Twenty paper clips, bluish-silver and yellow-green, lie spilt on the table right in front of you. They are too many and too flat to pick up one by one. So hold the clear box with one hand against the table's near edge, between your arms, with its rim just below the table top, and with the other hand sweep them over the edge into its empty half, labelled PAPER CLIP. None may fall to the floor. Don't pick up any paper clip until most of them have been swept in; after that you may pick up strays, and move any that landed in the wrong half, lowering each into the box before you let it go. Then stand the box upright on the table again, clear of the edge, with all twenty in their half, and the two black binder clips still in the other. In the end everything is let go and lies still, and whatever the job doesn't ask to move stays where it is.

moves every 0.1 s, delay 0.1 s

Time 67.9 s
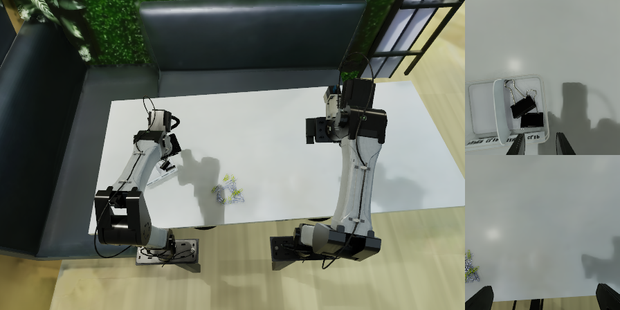C562 R564664353499588547600500502092 L436713366484592537590499543029

L497507502500492502500
L496500501501495502500
L497499501501497502500
L497499501501498502500
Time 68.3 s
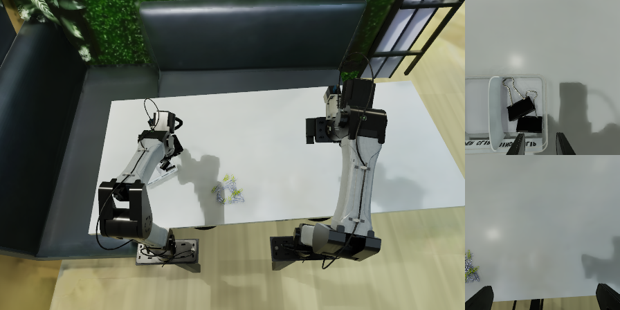C562 R564664353499588547600500502092 L436716366482592534587499549029

L497499501
L498500501
hold
hold
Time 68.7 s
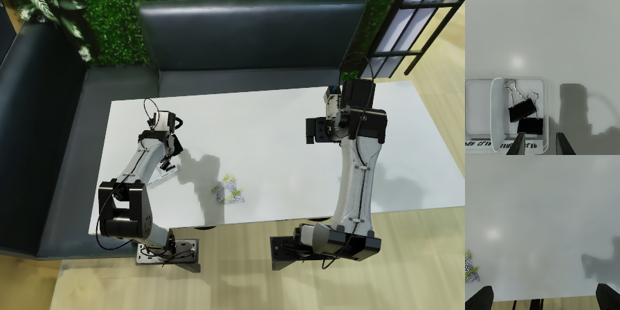C562 R564664353499588547600500502092 L435716366480592535586500550029

hold
hold
hold
L502514501
L503527502500501500500
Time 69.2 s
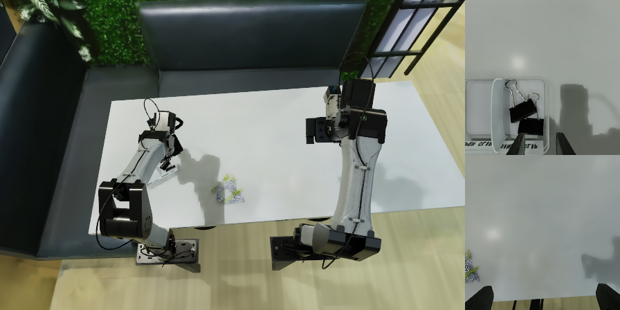C562 R564664353499588547600500502092 L435716367479591535586500551029

L503538499
L502539497
L501528497
L500518497
